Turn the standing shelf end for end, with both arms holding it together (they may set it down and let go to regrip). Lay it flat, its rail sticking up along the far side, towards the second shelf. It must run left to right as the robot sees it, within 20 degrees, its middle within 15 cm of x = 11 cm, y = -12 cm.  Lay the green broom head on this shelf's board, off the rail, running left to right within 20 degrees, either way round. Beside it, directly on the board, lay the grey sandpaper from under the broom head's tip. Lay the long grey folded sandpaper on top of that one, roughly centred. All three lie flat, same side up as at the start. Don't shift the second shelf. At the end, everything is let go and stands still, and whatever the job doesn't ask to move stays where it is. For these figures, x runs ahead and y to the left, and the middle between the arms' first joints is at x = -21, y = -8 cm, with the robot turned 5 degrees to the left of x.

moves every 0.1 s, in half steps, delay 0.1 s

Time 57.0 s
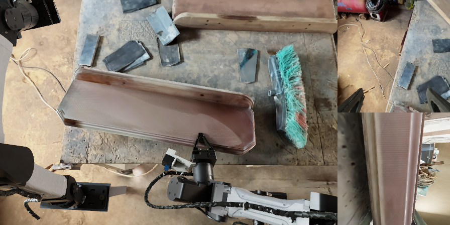C574 R522681282500536593505407536038 L409632356480574564597503526088

R501504504 L556618497446564476500
R498502502 L557622489448558474500
L560626482448554472500
L566622481449550469500
L566620483451548467500
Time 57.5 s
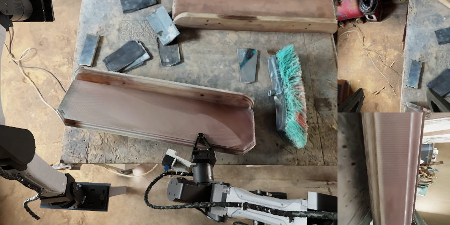C574 R522681282500536593504407536038 L406632360483577562599514510088

L566620481451546467500
L565622479450544465500
L565622477450542465500
L567620479452542463500
R498502502 L568622474453538460500
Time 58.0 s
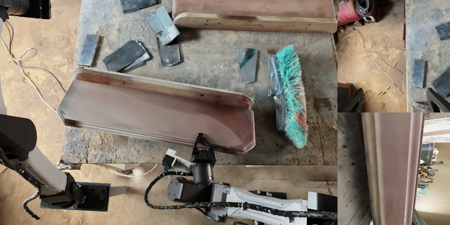C574 R522681282500536593504407536038 L404632363485579560598519500088

R498502502 L572620472453534460500
L573620467455532458500
L573618469457530458500
R498502502 L574618471457530458500
R499502504 L574618471457530458500
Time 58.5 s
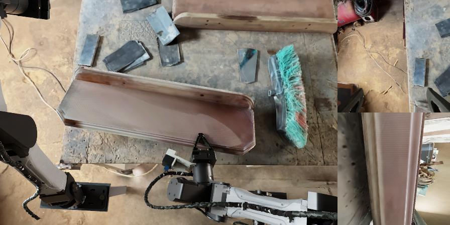C574 R522681282500536593504407536038 L404632363486580559598520498088

R498502502 L572612472459528459500
L568592470466524462500
L562558472475520464500
R499502504 L557522479488516468500
R499502504 L549502488497514472500
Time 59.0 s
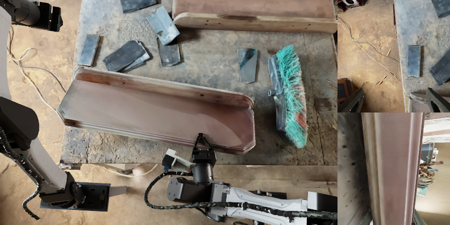C574 R522681282500536593504407536038 L407647361495590544599511489088

L540494496500512478500
L533492500502508481500
L525490501503506485500
L519490504504504489500
L511490506505502493500
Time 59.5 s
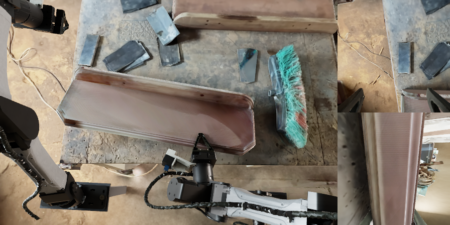C574 R522681282500536593504407536038 L412648359505591542599501485088

L505490505
L501492504
L499492504
L497494505
L496494503
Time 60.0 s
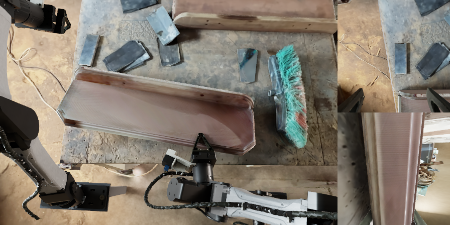C574 R522681282500536593504407536038 L413648359508590542599499483088

L496494503
L498496502
L498496500
hold
hold
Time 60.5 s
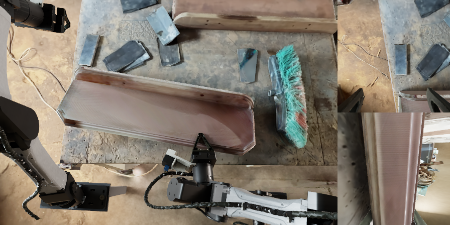C574 R522681282500536593504407536038 L413647360508590543599499483088

hold
R499504504496500501540
R499506506488500502540
R500512508476500505540
R502496512475504507517
R503482514477504507513
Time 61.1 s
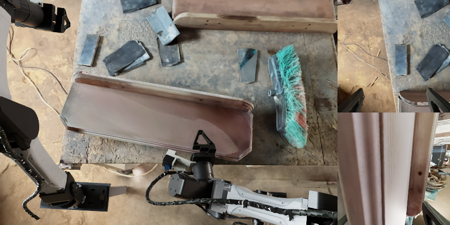C574 R522687281497549587505413550084 L413647360508590543599499484088

R498474513479504506505
R494476489488502502500
R490474471
R491472455505502497500
R493474446508504498500
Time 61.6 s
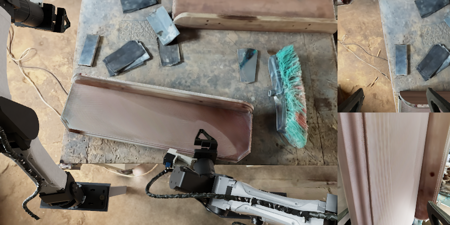C574 R522688278497562578506422562094 L413647360508590543599499484088

R508472449508512500500
R536488446501520496500
R570484462491532498500
R585474475483540505500
R595466485478546511500
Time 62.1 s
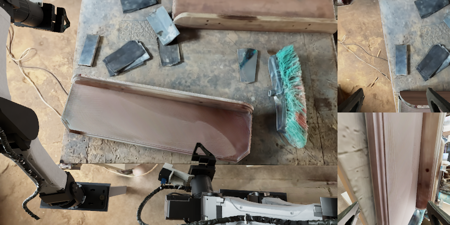C574 R520683268497562578514423562094 L413647360508590544599499484088

R595466483472546514500
R597470483467544511500
R598476481465544509500
R601482484465542507500
R599488487464542505500
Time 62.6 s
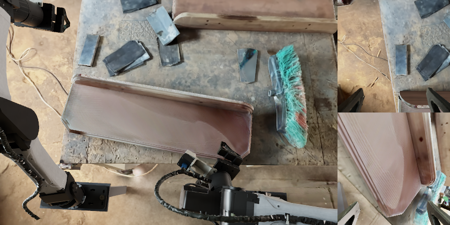C574 R534674268506575566548440564094 L413647360508590544599499484088

R601494494462540505500
R597498497462536505500
R592500502461532508500
R584502502461524508500
R575504508460520512500
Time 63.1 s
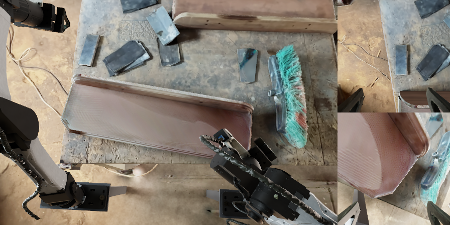C574 R553671271516584551574455550094 L413647360508590544599499484088

R565506512462516516500
R530506508472500514500
R524508518475498517500
R529508525476502521500
R531504522481508518500
